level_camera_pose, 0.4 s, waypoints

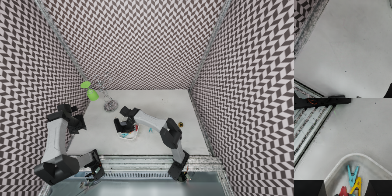R -160 777 313, -51 83 -25, -45 -1 89, 15. L -476 704 289, -15 96 26, 87 0 49, 49. Camera 881, -1 77 64, 100 2 0
R460694328449583475455499589015 L381676322485596526587500549049

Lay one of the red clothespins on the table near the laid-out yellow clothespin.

R476687346459591492497507600000 L381676322486596526587500549048
